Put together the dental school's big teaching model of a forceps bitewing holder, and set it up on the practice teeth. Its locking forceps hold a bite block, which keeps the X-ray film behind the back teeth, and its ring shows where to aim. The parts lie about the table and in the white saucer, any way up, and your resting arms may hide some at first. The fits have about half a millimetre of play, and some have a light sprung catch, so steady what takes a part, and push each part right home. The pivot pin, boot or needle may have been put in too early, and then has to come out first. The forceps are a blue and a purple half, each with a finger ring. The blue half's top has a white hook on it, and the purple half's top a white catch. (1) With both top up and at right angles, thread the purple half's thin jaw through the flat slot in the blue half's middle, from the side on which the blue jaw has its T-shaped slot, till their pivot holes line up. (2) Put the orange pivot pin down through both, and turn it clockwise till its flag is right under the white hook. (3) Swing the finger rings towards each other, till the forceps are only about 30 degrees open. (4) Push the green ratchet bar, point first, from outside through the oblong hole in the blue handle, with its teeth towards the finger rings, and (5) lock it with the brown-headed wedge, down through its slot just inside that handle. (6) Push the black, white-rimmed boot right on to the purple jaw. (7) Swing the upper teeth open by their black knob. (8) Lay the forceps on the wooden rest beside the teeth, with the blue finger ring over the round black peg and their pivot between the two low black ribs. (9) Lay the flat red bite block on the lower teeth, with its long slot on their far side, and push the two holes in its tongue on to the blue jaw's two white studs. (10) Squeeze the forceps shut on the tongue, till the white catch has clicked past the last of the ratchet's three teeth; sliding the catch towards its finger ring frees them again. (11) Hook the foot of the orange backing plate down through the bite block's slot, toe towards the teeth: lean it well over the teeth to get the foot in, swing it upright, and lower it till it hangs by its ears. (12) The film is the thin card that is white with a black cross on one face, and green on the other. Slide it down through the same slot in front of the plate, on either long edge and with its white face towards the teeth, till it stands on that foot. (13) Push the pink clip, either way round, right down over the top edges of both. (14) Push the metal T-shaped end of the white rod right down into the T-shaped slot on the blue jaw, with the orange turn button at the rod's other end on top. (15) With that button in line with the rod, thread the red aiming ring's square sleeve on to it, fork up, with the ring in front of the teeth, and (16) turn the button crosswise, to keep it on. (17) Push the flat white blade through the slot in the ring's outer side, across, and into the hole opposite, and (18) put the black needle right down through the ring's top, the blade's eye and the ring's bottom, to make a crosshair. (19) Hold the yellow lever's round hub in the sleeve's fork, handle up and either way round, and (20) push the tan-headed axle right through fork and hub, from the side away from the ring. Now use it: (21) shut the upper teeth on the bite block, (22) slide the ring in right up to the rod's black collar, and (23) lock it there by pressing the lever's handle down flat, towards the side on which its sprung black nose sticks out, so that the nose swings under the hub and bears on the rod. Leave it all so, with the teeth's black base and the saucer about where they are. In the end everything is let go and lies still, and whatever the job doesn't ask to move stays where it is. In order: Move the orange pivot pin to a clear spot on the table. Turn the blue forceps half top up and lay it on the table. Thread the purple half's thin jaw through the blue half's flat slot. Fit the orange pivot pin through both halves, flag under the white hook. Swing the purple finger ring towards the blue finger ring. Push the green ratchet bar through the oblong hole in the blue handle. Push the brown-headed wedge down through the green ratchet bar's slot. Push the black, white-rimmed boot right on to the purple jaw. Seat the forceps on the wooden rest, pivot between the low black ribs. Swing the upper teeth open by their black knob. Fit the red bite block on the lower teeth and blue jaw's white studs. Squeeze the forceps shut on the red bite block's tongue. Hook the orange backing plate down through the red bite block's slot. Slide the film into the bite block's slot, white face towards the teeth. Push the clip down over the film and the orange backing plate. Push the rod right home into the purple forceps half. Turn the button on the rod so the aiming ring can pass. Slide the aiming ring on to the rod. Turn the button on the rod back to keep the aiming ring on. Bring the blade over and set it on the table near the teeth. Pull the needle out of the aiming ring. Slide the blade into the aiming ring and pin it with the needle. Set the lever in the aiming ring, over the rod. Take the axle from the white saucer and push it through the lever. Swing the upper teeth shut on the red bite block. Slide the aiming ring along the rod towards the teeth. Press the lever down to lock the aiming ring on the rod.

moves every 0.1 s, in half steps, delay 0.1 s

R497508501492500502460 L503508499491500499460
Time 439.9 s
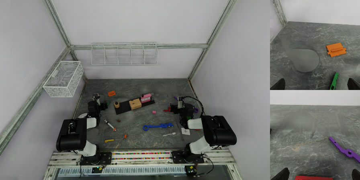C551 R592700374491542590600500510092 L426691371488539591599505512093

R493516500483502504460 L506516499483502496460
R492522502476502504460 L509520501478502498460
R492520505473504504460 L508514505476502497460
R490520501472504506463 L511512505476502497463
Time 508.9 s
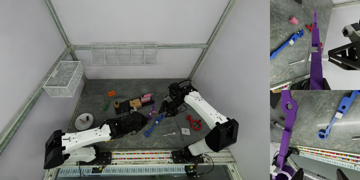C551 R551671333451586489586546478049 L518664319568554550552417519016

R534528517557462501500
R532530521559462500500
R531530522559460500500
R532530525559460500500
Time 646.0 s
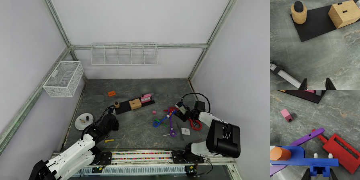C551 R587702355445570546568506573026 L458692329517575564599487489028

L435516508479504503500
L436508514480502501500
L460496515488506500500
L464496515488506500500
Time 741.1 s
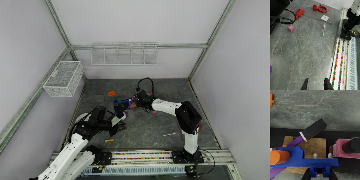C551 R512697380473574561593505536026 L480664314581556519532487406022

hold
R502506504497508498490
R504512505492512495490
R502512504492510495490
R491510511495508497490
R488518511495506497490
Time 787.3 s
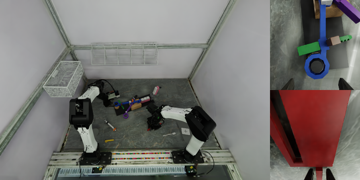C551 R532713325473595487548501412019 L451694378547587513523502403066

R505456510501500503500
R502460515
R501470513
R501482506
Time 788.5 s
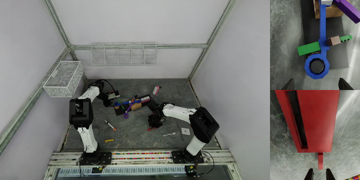C551 R533708326473595487548502412019 L451694378547587513523502403066

hold
hold
R524490489500496500500 L497490498498498499500
R548482481498494499500 L493478496496498500500
R570476469495492497500 L491466492494496501500
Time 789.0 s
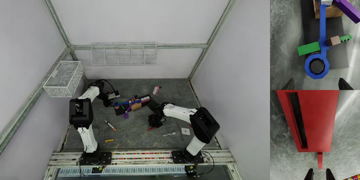C551 R535706326472595488549504413019 L451694377547588513523502403066

R582482457492490495500 L488458492494496501500
R586484455490490494500 L508458488498494503506
R588482459492494495500 L527458484501492506506
R588478463493496496500 L541460484505490508500
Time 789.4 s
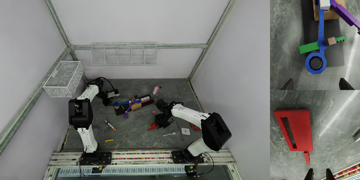C551 R547700324473595488550503413019 L451688377546588514525502403071

R585478464494496498500 L561478472505492508500
R584480461492494497500 L568502465500492507500
R583482460492492497500 L570516462499492509500
R563488462491492496500 L552514479500490507500
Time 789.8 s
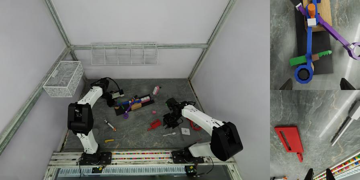C551 R560694322471595491548506412019 L464685371544589514524503403071

R564488463491492496500 L552512486505486508500
R572486465491496496500 L559510490508482505500
R584480469492500497500 L568514487508480505500
R556486472494496498500 L551508495508484503500
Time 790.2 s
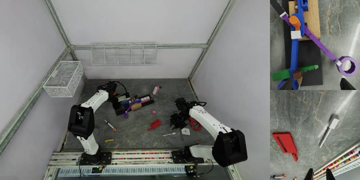C551 R569691320471595490546505411019 L473687366541590515526504404071

R528494475494490498500 L550506504512478500500
R506502483494488498500 L555508507513474499500
R501504491496492500500 L570508502515472498500
R500504493 L558502506514478497500
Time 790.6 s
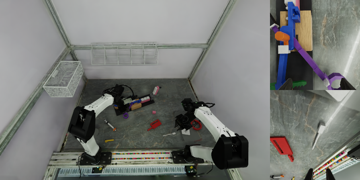C551 R575689317471595489547504412019 L485689362540590520532506406071

R500504496 L552502505513478494500
R500504496 L554504501513480494500
R499504497 L569510489514482493500
R499504497 L563506491512488493500
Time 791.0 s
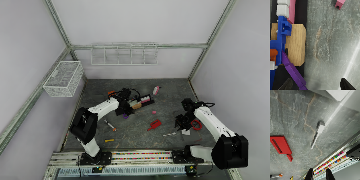C551 R575690317471595488548504412019 L495691358540588524537508408071

L559506493513486491500
L562506497512484489500
L571514489512484489500
L561512489508488491500
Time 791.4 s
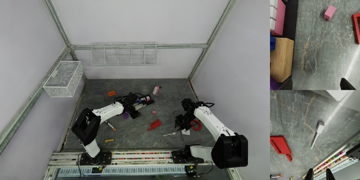C551 R575690317471595488548503413019 L505693353543586528540510409071

L561518494508486491500
L562528492506486490500
L571538486505486489500
L559534486504488491500
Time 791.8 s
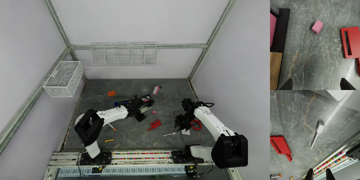C551 R575690317471595488548503413019 L515694348547583530542509410071

L560530488505486489500
L563528491504486486500
L570532488504486486500
L560530488503488488500
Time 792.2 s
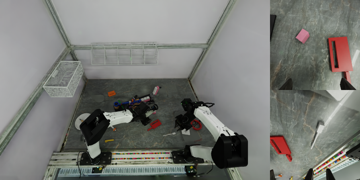C551 R575690317471595488548503413019 L525698343551581530543506410071

L551524495503488488500
L546516503504486486500
L543516504505488489500
L541518503505490489500
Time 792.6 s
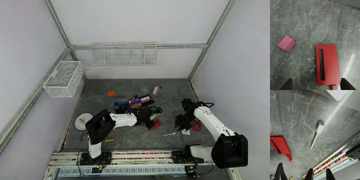C551 R575690316472595487548503413019 L531702339554579530546503411071

L536514504504490491500
L528508511505490492500
L526506512507492493500
L526506512507492493500
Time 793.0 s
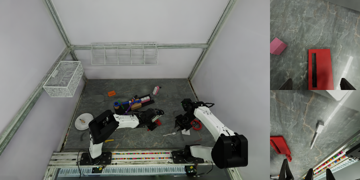C551 R575690316472595487549503413019 L534703337555578531547501412071

L527506510506494494500
L526508507506494494500
L528506508506494494500
L524504511506494494500
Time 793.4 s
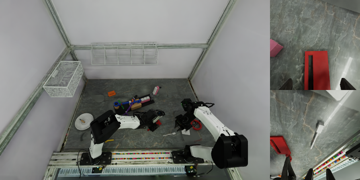C551 R575690316472595487549503413019 L536705336556577530547501412071

L520502513506494494500
L515500517506492494500
L515500517506494494500
L515500517508494495500
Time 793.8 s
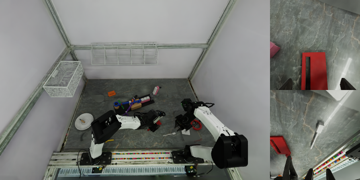C551 R575690316472595487549503413019 L537705336556577531547500412071

L514500516507494497500
L510500514505494496500
L508498510
L504498505
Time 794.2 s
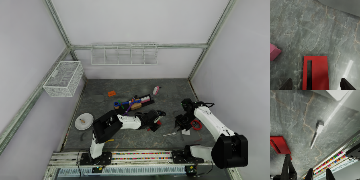C551 R575690316472595487549503413019 L538705337557575534549501413071

hold
hold
hold
hold
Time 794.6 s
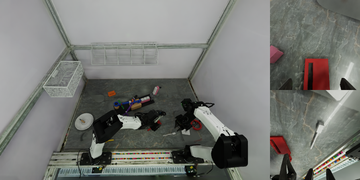C551 R575690316472595487549503413019 L539705338557574535550502414071

L499504497
hold
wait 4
L510512506502502501500
L520520510
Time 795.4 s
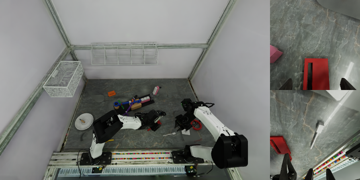C551 R575690316472595487549503413019 L539706338557575534550502413071

L525526513
L521518511
L520508510
L520502510
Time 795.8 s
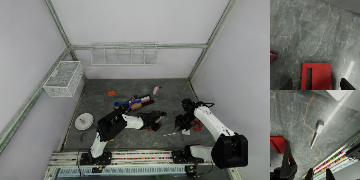C551 R575690316472595487549503413019 L541711339556576534550502413071

L520502510
L518506509
L512504508
L512504508
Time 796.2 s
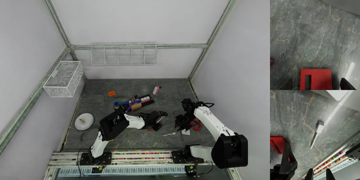C551 R575690316472595487549503413019 L543712340556576534550502413071

L512504508503502499500
L512502508
L508500505
L505498503
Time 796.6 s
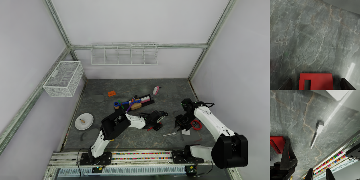C551 R575690316472595487549503413019 L545713341556576534550502413071

L503498502
L503498502
L503498502
L503498502
L503498502
hold
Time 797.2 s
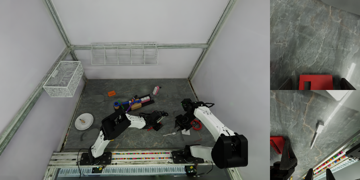C551 R575690316472595487549503413019 L545713341557575534549502413071

hold
hold
hold
L497500501500500500465
L498500499500500500465
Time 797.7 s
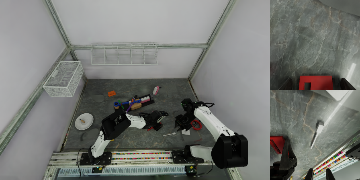C551 R575690316472595487549503413019 L545713341557575534549503413056

L498500499500500500481
L498500499500500500490
L498500499500500500490
L498500499500500500490
L492478497497504505490
L484456495494510510490
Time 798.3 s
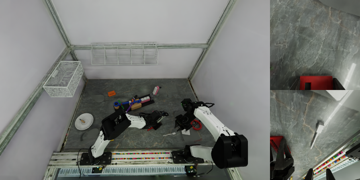C551 R575690316472595487549503413019 L545713341557575534549503413047

L475432536496514507490
L469410575500516500490
L464410601502514494490
L462424597502512494490
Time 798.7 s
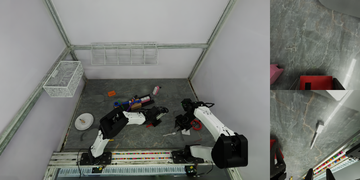C551 R575690316472595487549503413019 L542705352556576532545504411047

L466444571499516497490
L479460536497516498490
L483468537497516498490
L478478545496512500490
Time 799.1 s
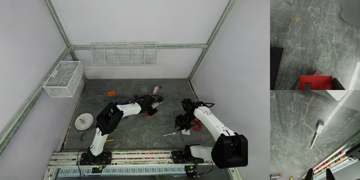C551 R575690316472595487549503413019 L538698364559574532542505410047

L474480562496512500490
L471490557496508500490
L469498556493508500490
L471500553493510500490
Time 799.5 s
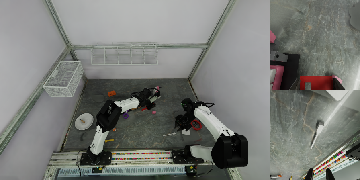C551 R575690316472595487549503413019 L533695376560573532541506409047

L473496564493510500490
L476496549494510498490
L474500548494508498490
L476504544494510498490
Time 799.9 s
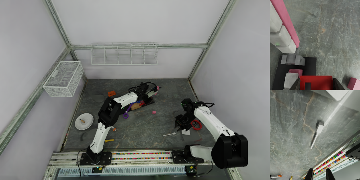C551 R575690316472595487549503413019 L530694388562572532540506408047

L479506551494510498490
L479506548494510498490
L477506535494508498490
L483514520494508498490
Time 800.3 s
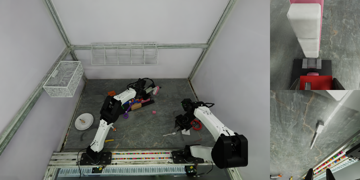C551 R575690316472595487549503413019 L528694398563571531538507408047

L490522508492508497490
L494524506492506497490
L494524506494506498490
L491516506494504498490
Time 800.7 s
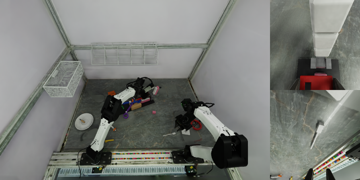C551 R575690316472595487549503413019 L527697400563571530536507407047

L490518508494504498490
L488524507494502498490
L488524504491502499490
L489520502494502498490
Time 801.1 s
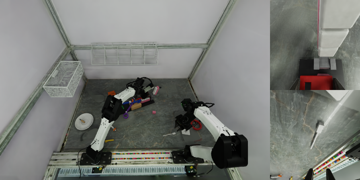C551 R575690316472595487549503413019 L527698401564571530536507407047

L489520502494502498490
L488520500493502500490
L492518497491502499490
L493514496494502498490
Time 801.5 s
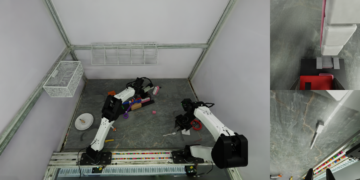C551 R575690316472595487549503413019 L526700402563572529536507407047

L495506497494502498490
L495506497494502498490
L495506497494502498490
L495506497
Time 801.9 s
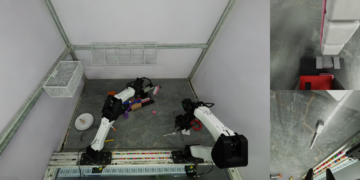C551 R575690316472595487549503413019 L526700402564571528535506406047

L495506497
L497506498
L499504497
hold
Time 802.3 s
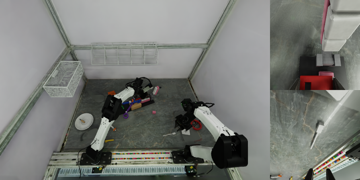C551 R575690316472595487549503413019 L525701402564572527535504406047

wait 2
L504496498503502499490
L507494497504504500490
L506494494504504500490
L508494491
L507496485
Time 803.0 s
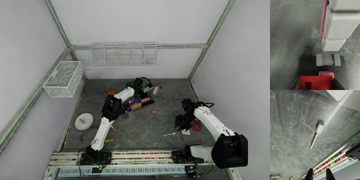C551 R575690316472595487549503413019 L525701402564572527534505406047

L509496482
L509498479
L509498482
L509498482
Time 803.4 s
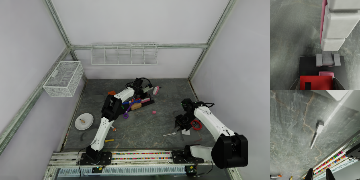C551 R575690316472595487549503413019 L525701402565571528534505406047

L509498482
L509498482
L509498482
L509498482
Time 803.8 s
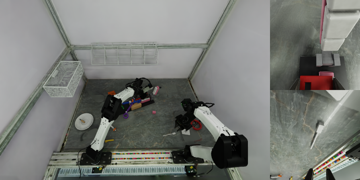C551 R575690316472595487549503413019 L525701402565571528534506406047

L507498485
L505498489
L503498492
L503498495
